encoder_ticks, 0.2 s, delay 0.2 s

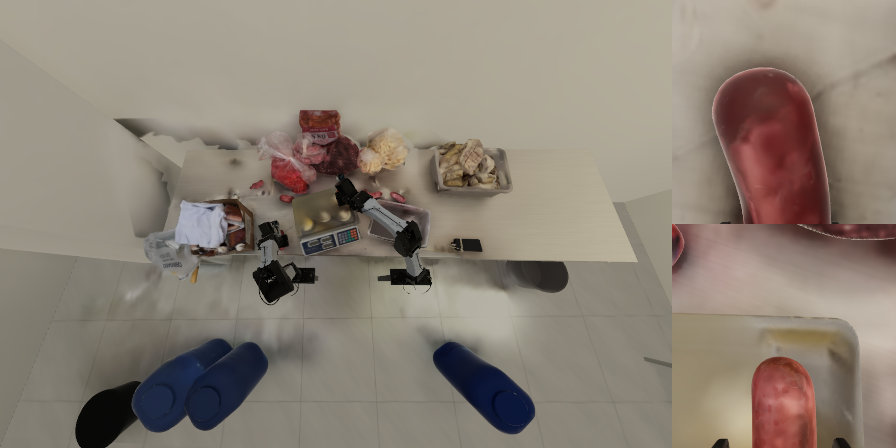R joints 45 123 109 -41 10 21, 414 58 158, 53 28 -80, 37 -93 -7, 48. L joints 29 71 28 -34 4 16, 186 398 19, 22 3 -98, 21 -98 1, 44. Camera -30 58 1085, 29 3 -96, 1 -100 -3
2557,3446,3285,1583,2166,2284,48,2376,2858,2361,1661,2098,2230,44

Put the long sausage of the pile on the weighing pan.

2433,3462,3421,1357,1992,2007,49,2372,2884,2345,1728,2103,2237,30
